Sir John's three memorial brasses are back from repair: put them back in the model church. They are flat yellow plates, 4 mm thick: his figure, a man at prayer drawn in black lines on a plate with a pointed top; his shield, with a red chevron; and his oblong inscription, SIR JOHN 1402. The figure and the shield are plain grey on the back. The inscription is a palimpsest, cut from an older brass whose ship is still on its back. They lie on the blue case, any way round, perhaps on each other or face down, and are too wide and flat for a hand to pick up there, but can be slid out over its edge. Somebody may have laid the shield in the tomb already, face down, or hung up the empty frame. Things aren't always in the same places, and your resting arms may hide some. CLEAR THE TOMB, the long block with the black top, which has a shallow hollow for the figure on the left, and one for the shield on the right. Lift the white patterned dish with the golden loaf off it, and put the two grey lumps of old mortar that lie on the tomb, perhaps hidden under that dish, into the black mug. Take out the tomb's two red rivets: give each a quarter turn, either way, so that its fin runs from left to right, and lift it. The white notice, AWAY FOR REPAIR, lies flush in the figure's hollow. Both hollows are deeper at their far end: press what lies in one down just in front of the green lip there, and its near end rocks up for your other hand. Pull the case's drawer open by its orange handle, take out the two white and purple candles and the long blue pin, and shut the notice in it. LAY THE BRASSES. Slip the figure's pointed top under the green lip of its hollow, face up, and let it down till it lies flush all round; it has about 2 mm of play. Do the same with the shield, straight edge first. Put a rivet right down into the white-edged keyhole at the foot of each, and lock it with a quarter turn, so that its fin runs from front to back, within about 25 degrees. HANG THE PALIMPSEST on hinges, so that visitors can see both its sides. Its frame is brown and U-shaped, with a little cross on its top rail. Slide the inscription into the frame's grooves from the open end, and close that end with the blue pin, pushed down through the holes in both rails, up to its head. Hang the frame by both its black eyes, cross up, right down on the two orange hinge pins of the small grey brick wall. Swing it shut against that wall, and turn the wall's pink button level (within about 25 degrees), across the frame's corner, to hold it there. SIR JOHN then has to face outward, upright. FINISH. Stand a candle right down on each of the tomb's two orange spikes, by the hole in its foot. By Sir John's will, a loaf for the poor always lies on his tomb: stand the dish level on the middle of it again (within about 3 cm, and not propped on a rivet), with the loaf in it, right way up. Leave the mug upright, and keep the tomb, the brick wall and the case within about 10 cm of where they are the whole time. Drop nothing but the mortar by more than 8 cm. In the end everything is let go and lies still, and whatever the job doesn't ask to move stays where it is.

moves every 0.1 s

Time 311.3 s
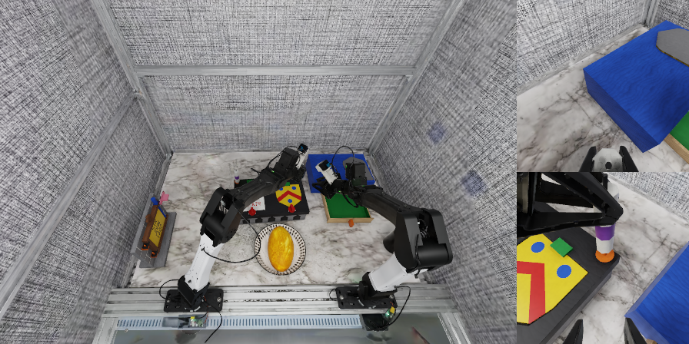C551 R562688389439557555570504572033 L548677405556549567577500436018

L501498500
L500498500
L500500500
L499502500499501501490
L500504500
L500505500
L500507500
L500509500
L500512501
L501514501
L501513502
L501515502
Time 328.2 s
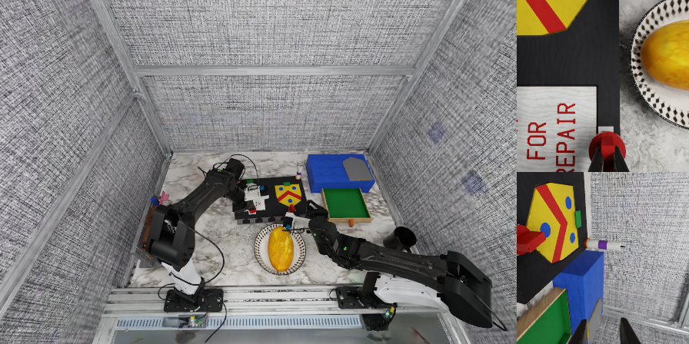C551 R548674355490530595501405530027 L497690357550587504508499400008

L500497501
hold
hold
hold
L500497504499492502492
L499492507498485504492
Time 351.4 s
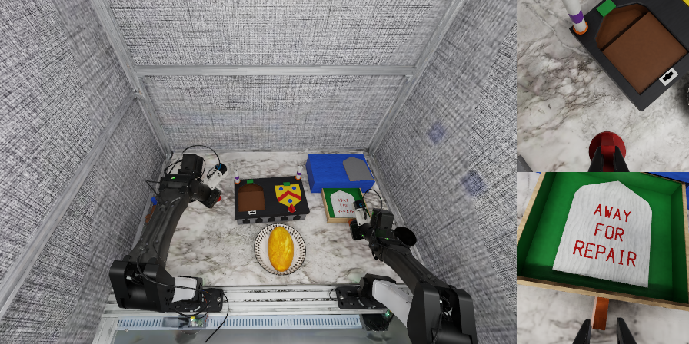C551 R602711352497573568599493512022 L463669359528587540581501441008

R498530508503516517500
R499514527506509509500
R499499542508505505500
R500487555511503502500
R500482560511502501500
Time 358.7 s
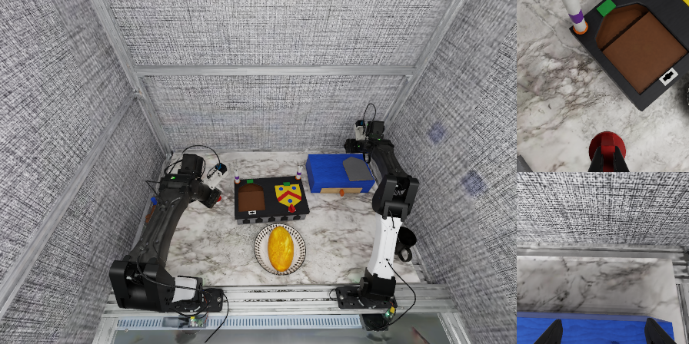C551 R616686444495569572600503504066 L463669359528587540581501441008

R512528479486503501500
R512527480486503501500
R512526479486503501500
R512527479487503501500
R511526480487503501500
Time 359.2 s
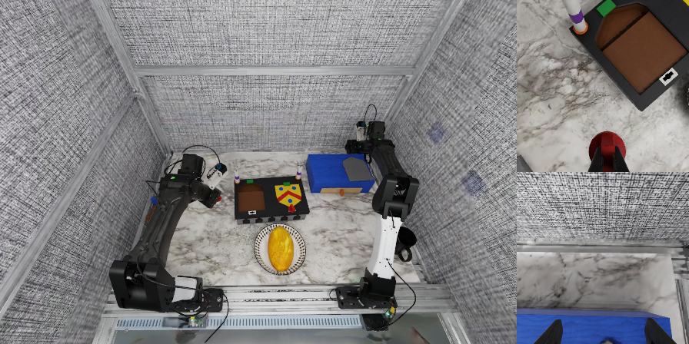C551 R618687443495571570600504502066 L463669359528587540581501441008

R507522483489502501500
R502520486490501500500
R498514490493500500500
R498507494496500500500
R498501497
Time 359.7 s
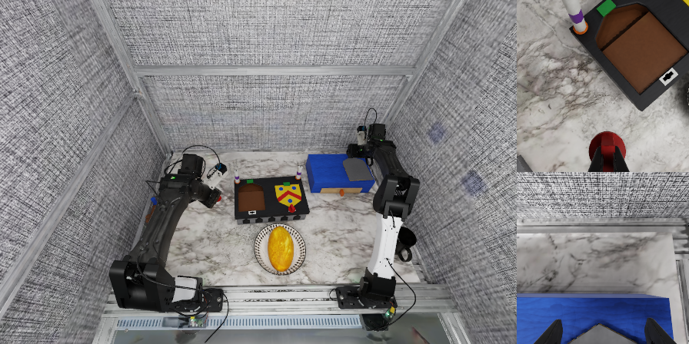C551 R619693439496577564600504501066 L463669359528587540581501441008

hold
hold
hold
R500498501
R500497501
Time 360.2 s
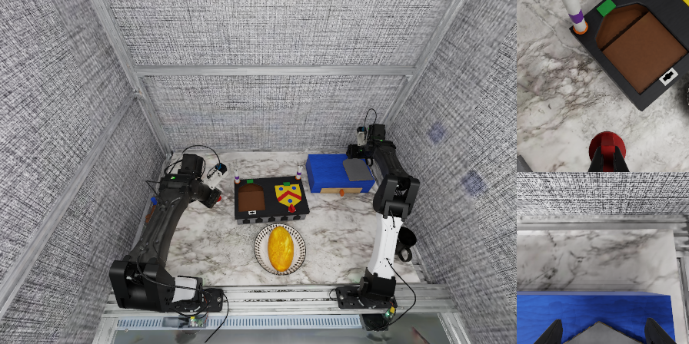C551 R619693439496578563600504500066 L463669359528587540581501441008

R500497501
R500497501
R500497501
R500496501
R500496501
R500495501
R500495502
R500495502
R500495501
R501496501
R500498501503500500500
R500502501
R500506500
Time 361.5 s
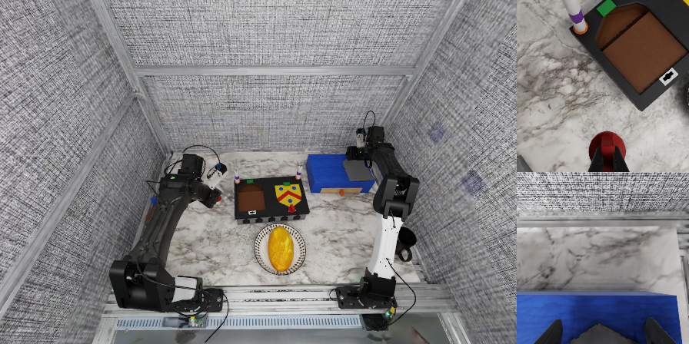C551 R619697439496578563600504500066 L463669359528587540581501441008

R500499502
R500495503503500499500
R499494502503500500500
R500496501
R500498500
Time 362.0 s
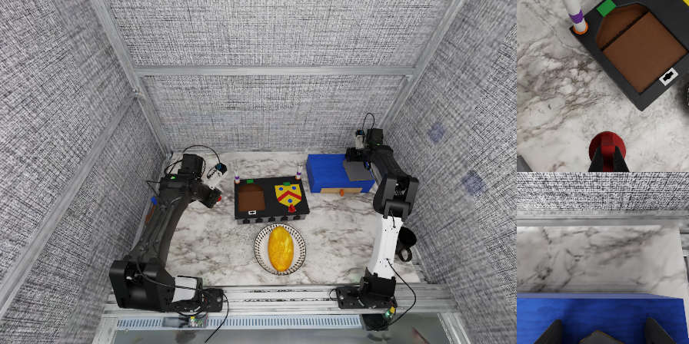C551 R620698439497577564600504500066 L463669359528587540581501441008

R500497500
R499499499
R499501499
R499503498
R499504498
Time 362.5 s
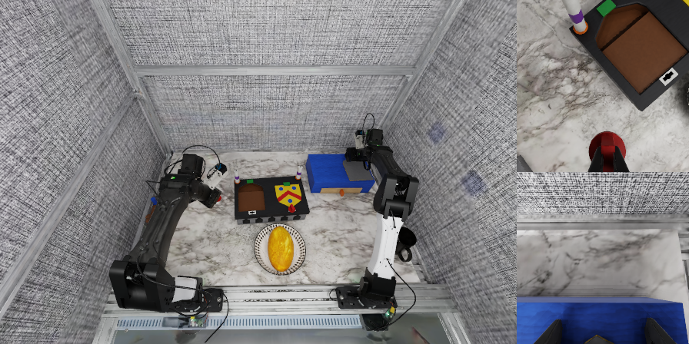C551 R620698440497575566600504501066 L463669359528587540581501441008

R499506495
R499508493497500500500
R499509490496500501500
R498511488494500501500
R498513484493500501500
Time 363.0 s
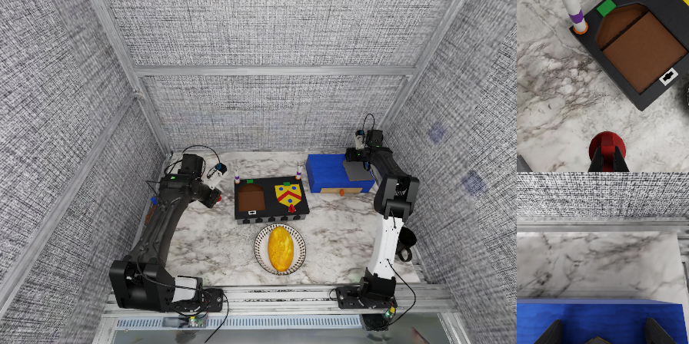C551 R620698440497574567600503501066 L463669359528587540581501441008

R497514480492500502500
R497515476491500502500
R496517474490500502500
R496517473491500502500
R497516472491499501500
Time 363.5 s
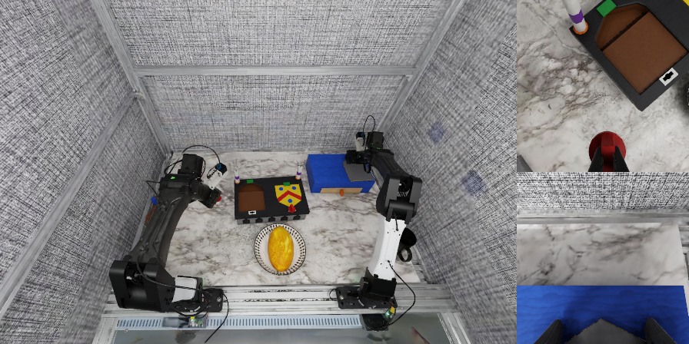C551 R619698436497575566600504500066 L463669359528587540581501441008

R498517471491499501500
R499517473491500501500
R500518474492500502500
R500518475491500502500
R500519475491500502500
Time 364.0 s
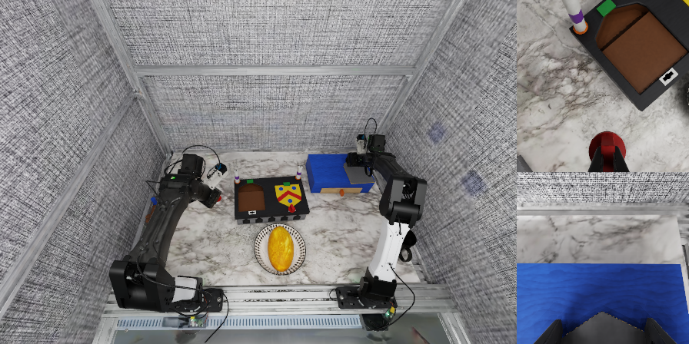C551 R618698431496575566600504501066 L463669359528587540581501441008

R500519475491500502500
R500520476491500502500
R500520479491500501500
R500520482490500501500
R500520483490500501500
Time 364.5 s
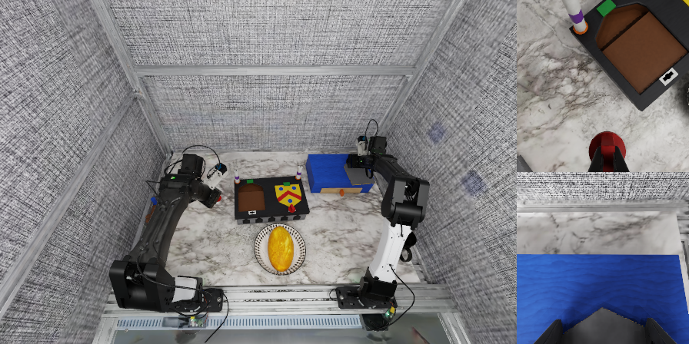C551 R618697429496574567600504501066 L463669359528587540581501441008

R500520483490500501500
R500520483490500501500
R500520483490500501500
R501519484491500501500
R500518485491500501500
R499518486491500501500
R499518488492500501500
R499517490493500501500
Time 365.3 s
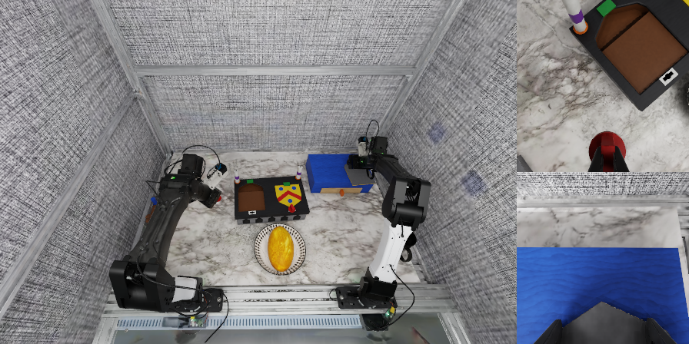C551 R619698428495575566600505501066 L463669359528587540581501441008

R499517491493500501500
R499517491493500500500
R499509495494500500500
R500501499494500500500
R501493503494500499500
R502486511497500499500
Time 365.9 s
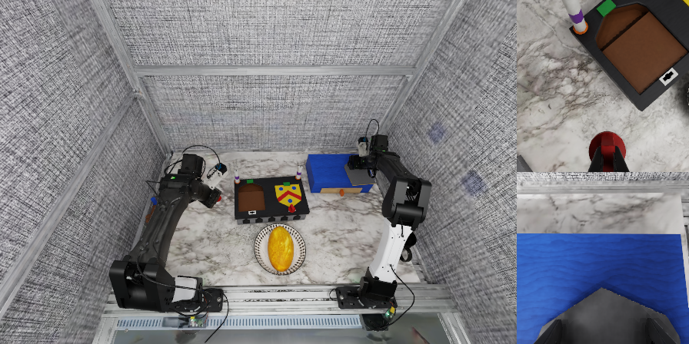C551 R619698425495581559600505501066 L463669359528587540581501441008

R504487522497500499500
R505488529497500499500
R504490528
R501493520503500499500
R498495514505500499500
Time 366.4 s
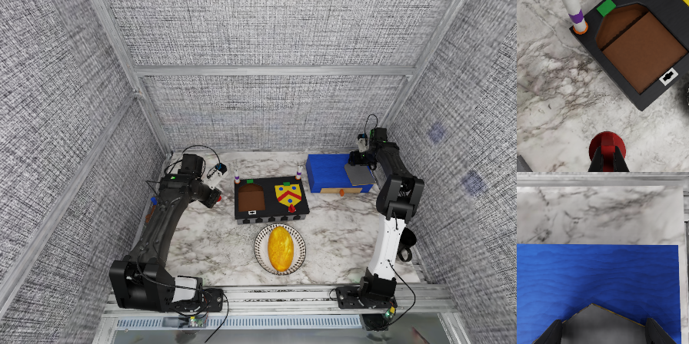C551 R621698428496586551600504501066 L463669359528587540581501441008

R499497515506501499500
R499499516506500499500
R499502516506500500500
R499504516506500500500
R498506516506500499500
R498508514506500499500
R498509511505500500500
R498511508503501500500
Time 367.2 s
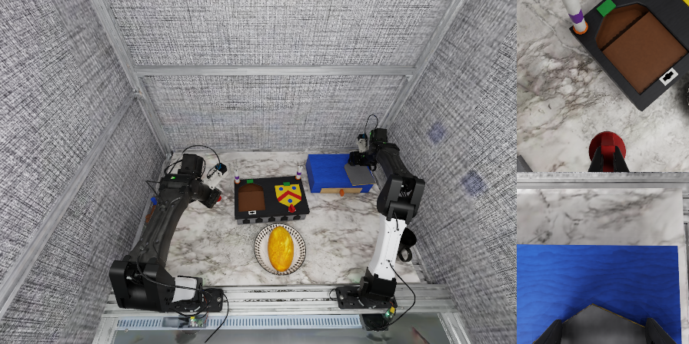C551 R620698428496585552600504501066 L463669359528587540581501441008

R497512506
R497514502500500500500
R497515498499501501500
R496515495498500501500
R496516493496500501500
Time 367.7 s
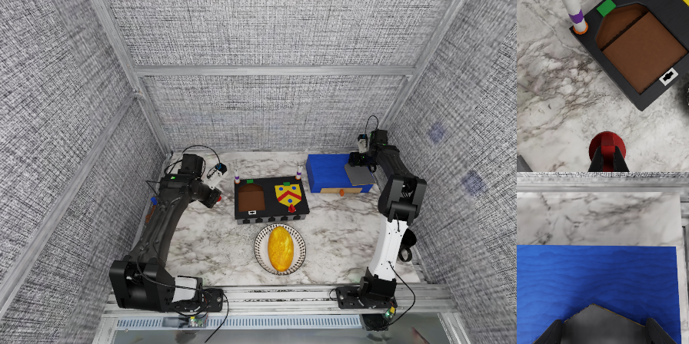C551 R620698428496584555600504501066 L463669359528587540581501441008

R496517491495500502500
R496517489495500502500
R496517487495500502500
R496517486495501501500
R497516490495501501500
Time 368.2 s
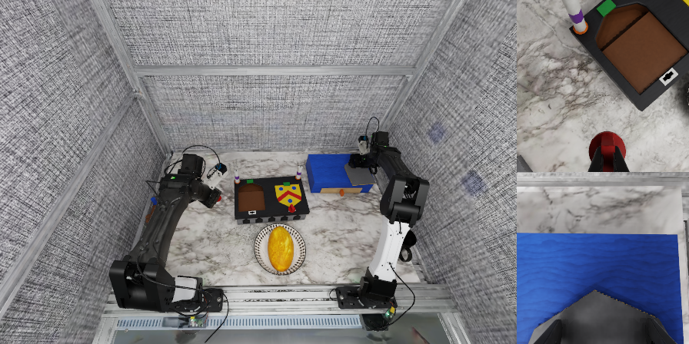C551 R620698425495584555600505501066 L463669359528587540581501441008

R497516493495501501500
R497516495495501501500
R498516495495501501500
R497516495495501501500
R497516495495501501500
R497516495495501501500
R497516495495501501500
R498506500498501500500
R498496504501501500500
R499490510502501499500
R499483516504501499500
R500485528504500499500
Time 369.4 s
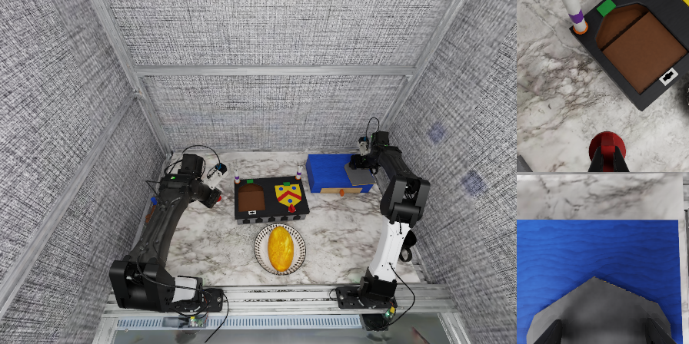C551 R620698423496587550600504500066 L463669359528587540581501441008

R501486540506500499500
R501486540508500499500
R499489529508500499500
R497492521508500500500
R497494521509500500500
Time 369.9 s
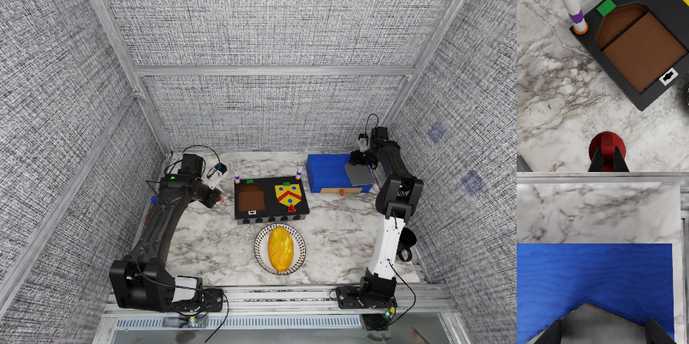C551 R622698428497587549600504500066 L463669359528587540581501441008

R497496521509500500500
R497499521509500500500
R497501521509500500500
R497504520508500499500
R497506519508500499500
R497508516506500500500
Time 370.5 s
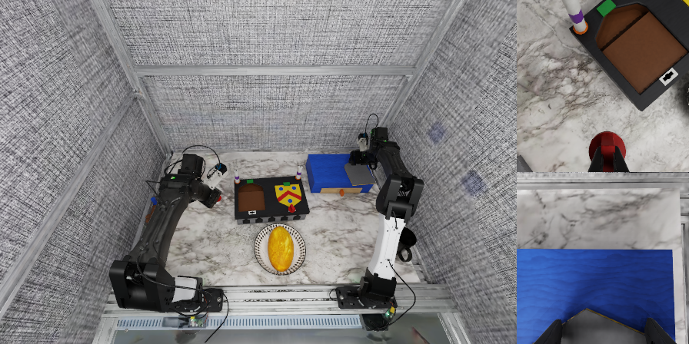C551 R622698429496586551600504500066 L463669359528587540581501441008

R496510514503500500500
R495513512501501501500
R495515510500501501500
R495514510
R495514511
R495514511
R495514511
R495514511
R495514511
R495514511
R495514511
R496504509504501500500
R496493507507501500500
R496485504509501500500
R496475504510500500500
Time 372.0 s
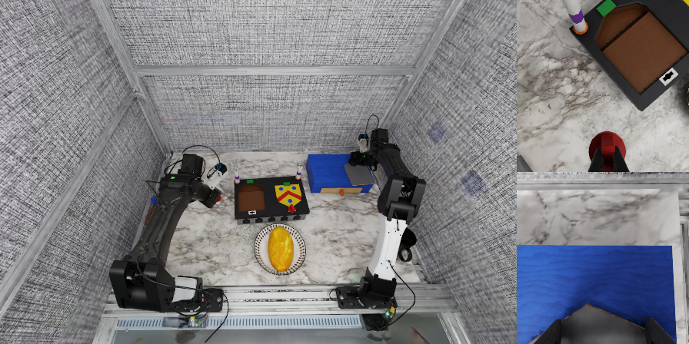C551 R621698427496585552600504500066 L463669359528587540581501441008

R496475510510500500500
R495475518510500499500
R495475523511500499500
R496474526511500499500
R496473528512500499500
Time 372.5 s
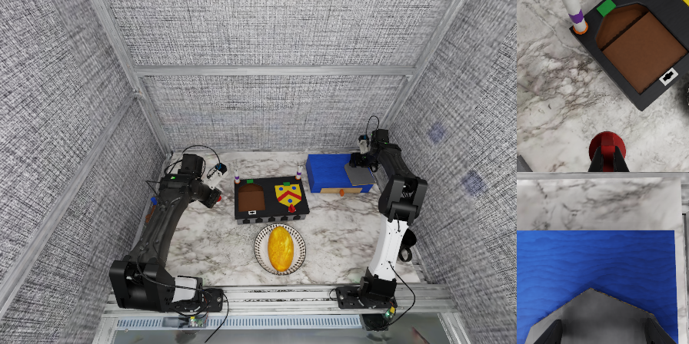C551 R621697425497586550600504500066 L463669359528587540581501441008

R496474529513500499500
R495478527513500499500
R495479527512500499500
R495479527513500499500
R496479528513500500500
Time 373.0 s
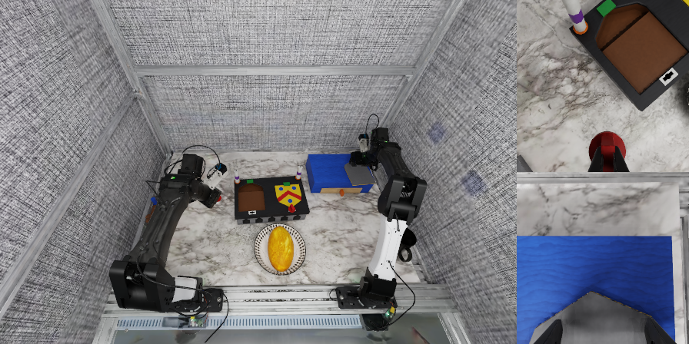C551 R621696426497586551600504500066 L463669359528587540581501441008

R497480526513500500500
R499482523512500500500
R500486517509500500500
R500491512506500500500
R500494508504500500500
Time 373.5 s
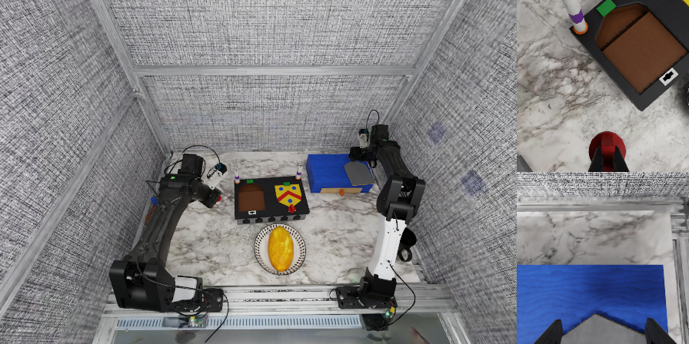C551 R620691432497581558600503500066 L463669359528587540581501441008

R499498504
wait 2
R500502498
R500502498
R500502498
R500502498
R500502498
R500502498
R500502498
R500502498
R500502498
R500502498
R500502498
R500502498
R500508498
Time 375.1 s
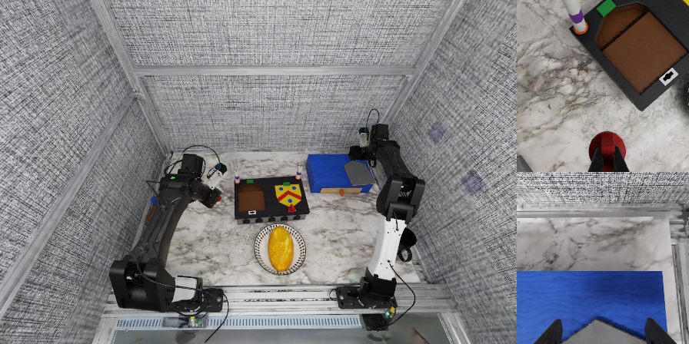C551 R620691433497580560600504500066 L463669359528587540581501441008

R500513497
R500516498499500500500
R500512501500499500500
R501503506
R501503506503500499500
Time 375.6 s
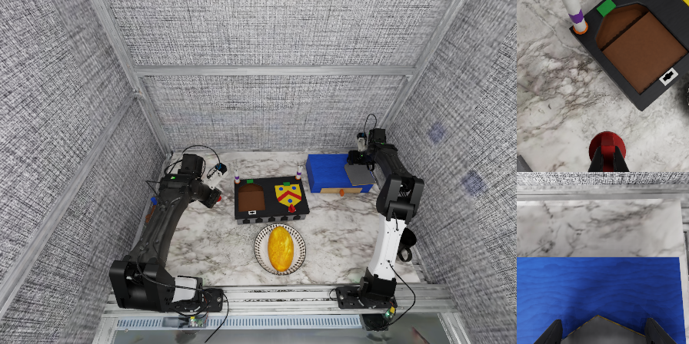C551 R619697431496583556600504500066 L463669359528587540581501441008

R501505505
R501506504
R501504505
R501505504
R501507503
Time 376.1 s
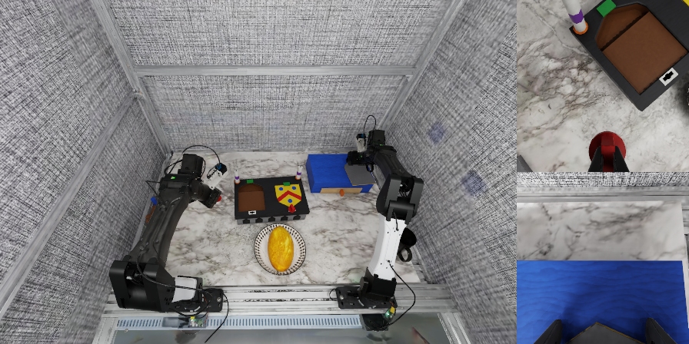C551 R620699432496582558600504500066 L463669359528587540581501441008

R501509502
R500511499
R500513496497500500500
R500515493495500500500
R499516491494500501500
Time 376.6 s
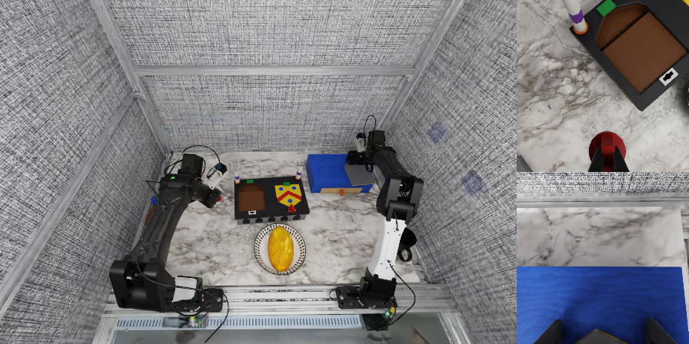C551 R620699433496580560600504500066 L463669359528587540581501441008

R499518488493500501500
R499519485492500501500
R498519481492500501500
R498520477491500501500
R498520474491500501500
R498519472490500501500
R498520470489500501500
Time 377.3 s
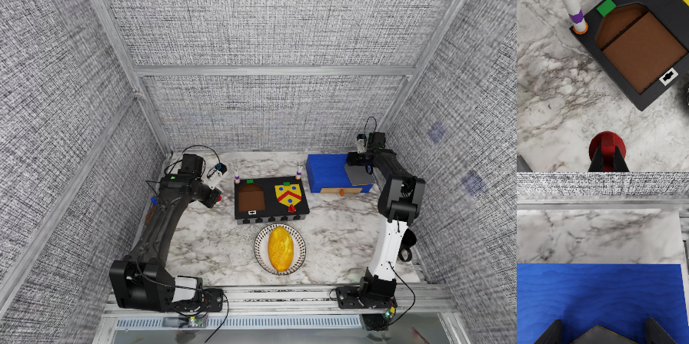C551 R619698432496578562600504500066 L463669359528587540581501441008

R499520469488500501500
R499520469488500501500
R500520468488500501500
R499520470488500502500
R499520473487500502500
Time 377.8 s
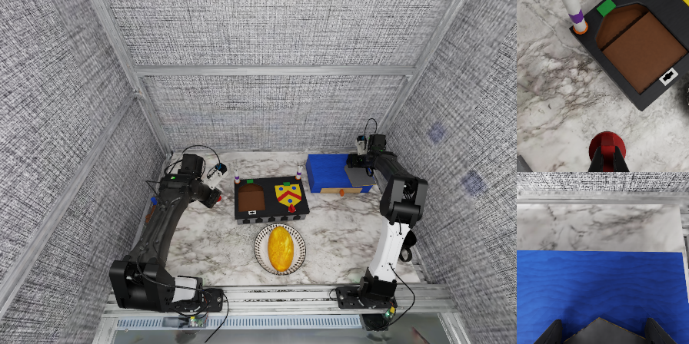C551 R619698429496578563600504502066 L463669359528587540581501441008

R499520475488500502500
R498520476487501502500
R498520476487501502500
R498520476487501502500
R500520475487501502500
R499520476488501502500
R498520476488500502500
R499513483490500502500
R500506490492501501500
R501496493493501501500
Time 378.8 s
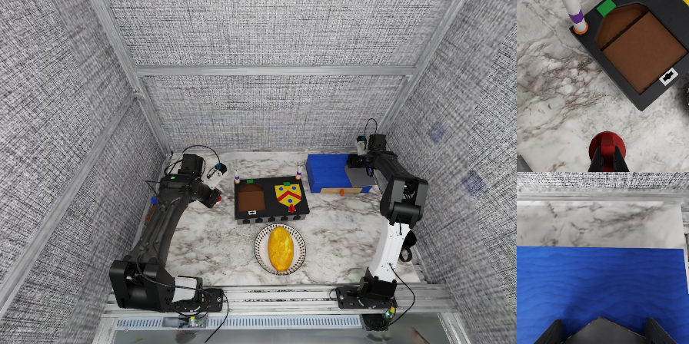C551 R618698428496579561600504502066 L463669359528587540581501441008

R502486497496501500500
R503472492499503502500
R503458486503505504500
R502442486517516516495
R503427486529526528495
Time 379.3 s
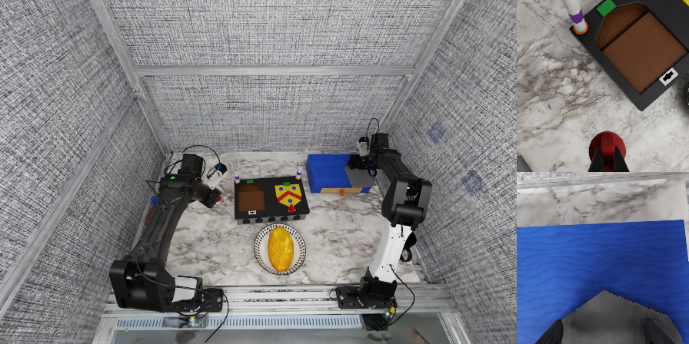C551 R617696420493582557599513494063 L463669359528587540581501441008

R504413489540533538492
R505401500549535543495
R503409496548531543494
R501419488544527543500
R501429479541522543500
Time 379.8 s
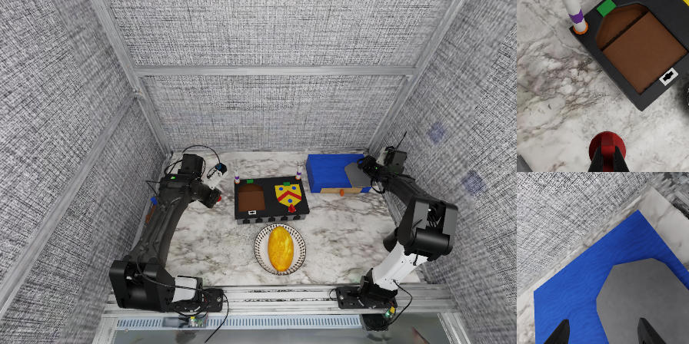C551 R617682408490553584570564468054 L463669359528587540581501441008

R503433473540519542500
R505441468539516539500
R506447465538514536500
R505456467535511530500
R504462470533508525500
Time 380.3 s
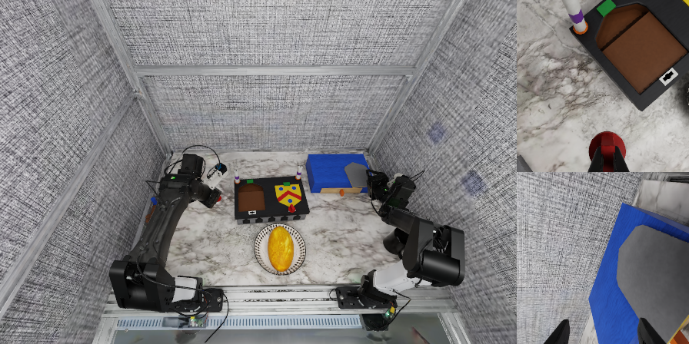C551 R617681392493527596522594475054 L463669359528587540581501441008

R503470479530505518500
R503476485528504512500
R503485493525502508500
R503496497522501506500
R504519498511502506500
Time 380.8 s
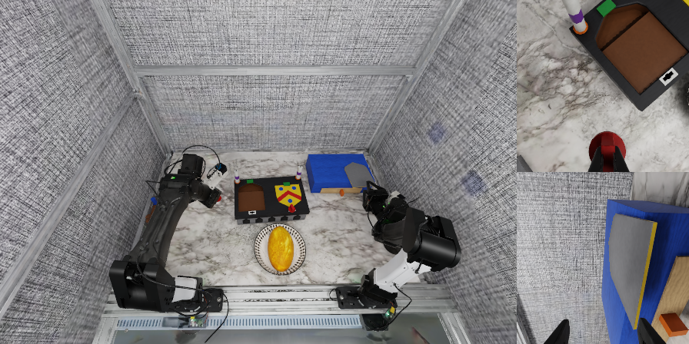C551 R617693385495514599500599486054 L463669359528587540581501441008

R504537498503502506500
R504518500504502503500
R505495502508501499500
R506472505512501496500
R507468506513501495500
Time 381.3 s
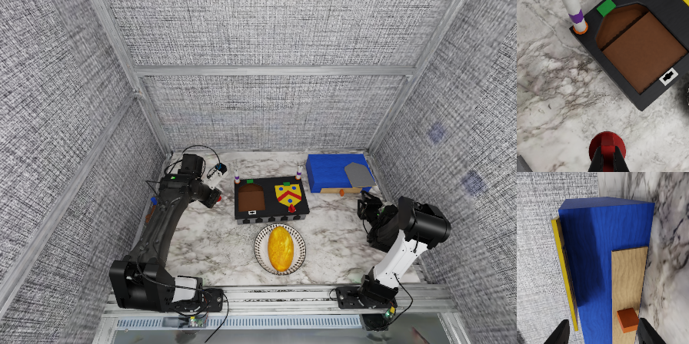C551 R616706383495520598492598479054 L463669359528587540581501441008

R506473505511501496500
R505474505510501496500
R504477505509501496500
R503482504507500497500
R503486503505500497500
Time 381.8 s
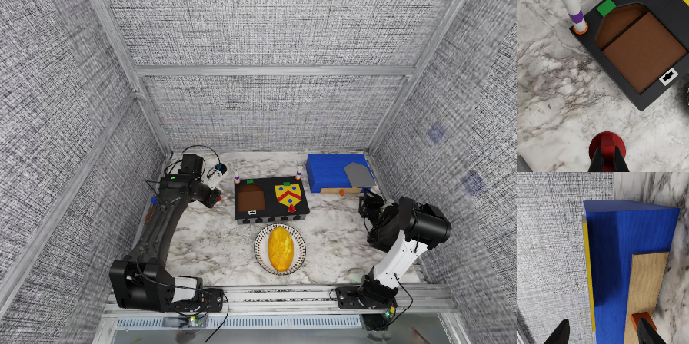C551 R617701384496513599495599486054 L463669359528587540581501441008

R502491503503500498500
R501495502
hold
R499502500
R499503500
R499503500
R499503500
R499503500
R500503500
R500503500
R500503500
R500503500
R500502499
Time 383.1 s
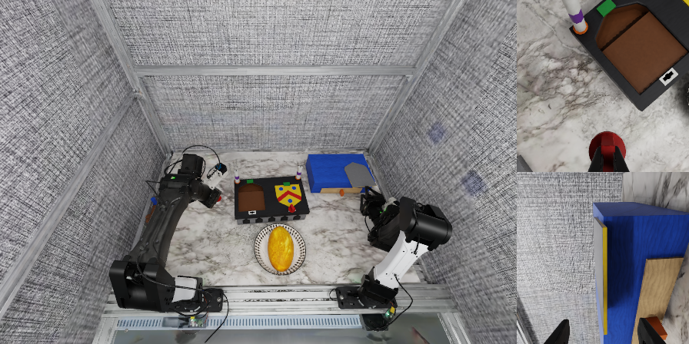C551 R618699385496511599496599489054 L463669359528587540581501441008

R500502500
hold
hold
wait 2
R500500505
R500499510
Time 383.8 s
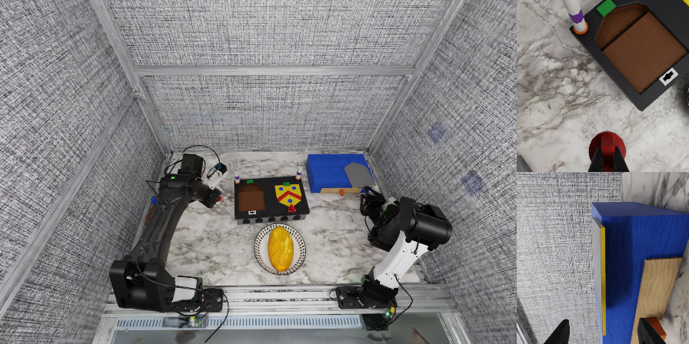C551 R618699386496511599496599489054 L463669359528587540581501441008

R500499514500501500500
R500502515
R498505514498502501500
R500508512497503501500
R501510510496503502500
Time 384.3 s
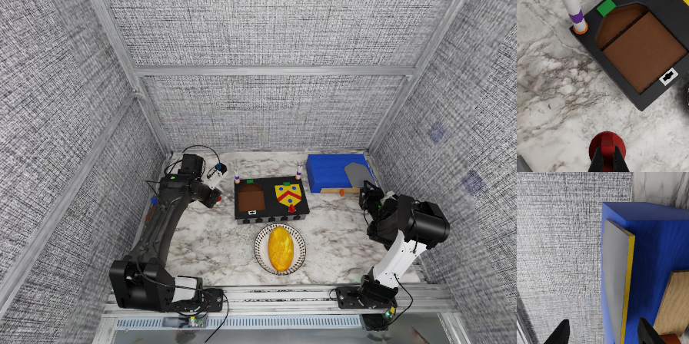C551 R617696392496509600498600491054 L463669359528587540581501441008

R501510509496503502500
R501510508496503502500
R501509509497502502500
R501510507497502502500
R501510505497502502500
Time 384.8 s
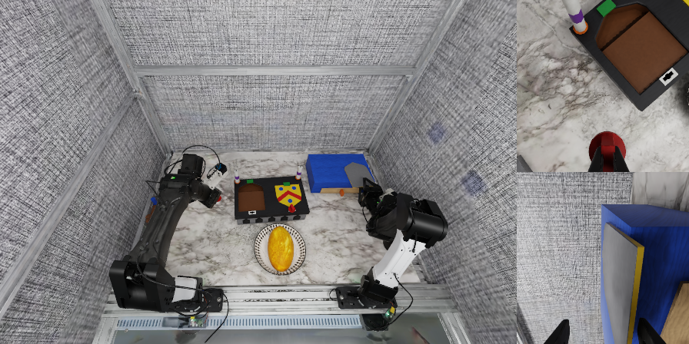C551 R618696395497510599498599490054 L463669359528587540581501441008

R500510502497502502500
R500509501498502502500
R500508501
R500507500
R500505500
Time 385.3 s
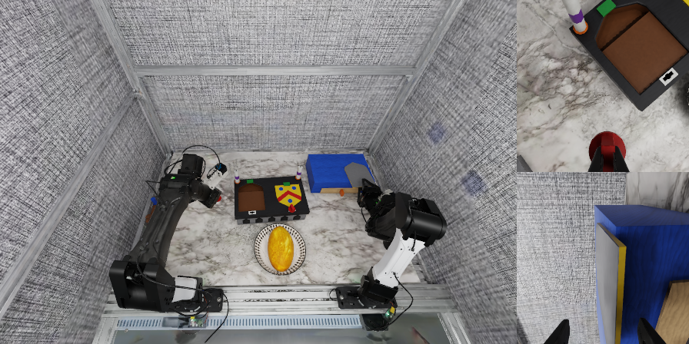C551 R617699395498512599497599488054 L463669359528587540581501441008

hold
hold
hold
R500498500
R500498500
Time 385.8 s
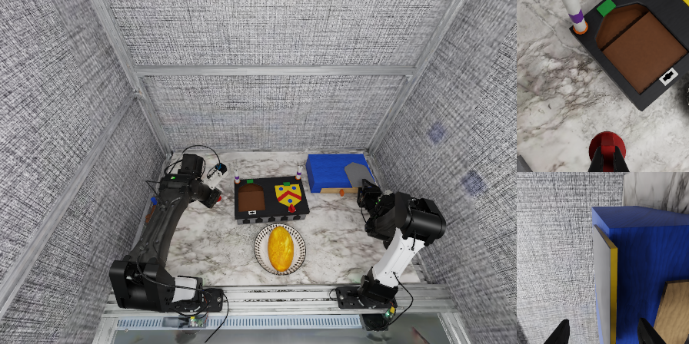C551 R618699395499512599496599488054 L463669359528587540581501441008

hold
hold
hold
R499500500499499499460
R500500500499499499460
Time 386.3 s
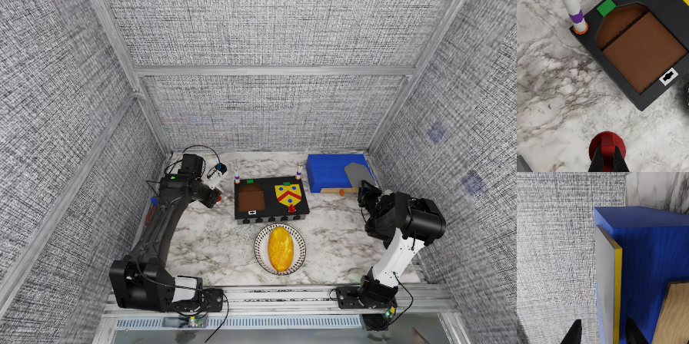C551 R618699395499512599496599488026 L463669359528587540581501441008

R500500500499500500465
R500500500499500499485
hold
R500505499
R500506499
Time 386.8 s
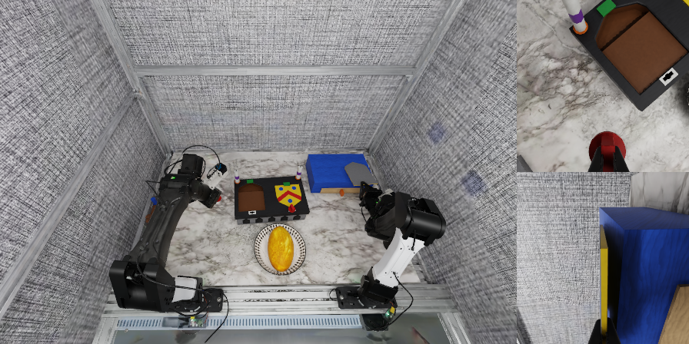C551 R618697396499510600497599490004 L463669359528587540581501441008

R500506499
R500506499
R500506499
R500506498
R500506498
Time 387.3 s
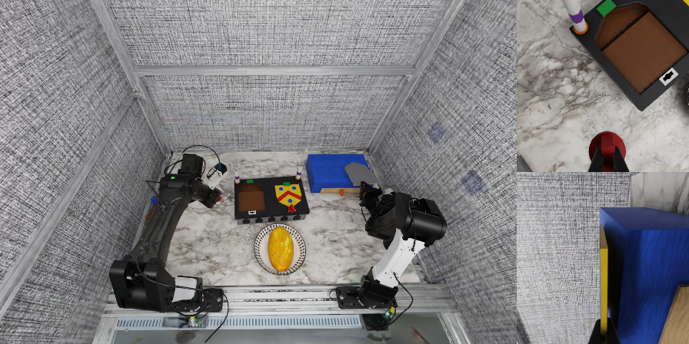C551 R618697396499510599498599490004 L463669359528587540581501441008

R500506498
R500506499
R500506499
R500506499
R500506499
R500505499
R500504499
R500505499
R500504499
R499504499
R499504499
R500504499
R499504499
R499504499
R499504499
R499504499
R499504499
R499504499
R499504499
R499504499
R499504499
R499492495
R499480490
R497467483501499496497
R496456479504499491497
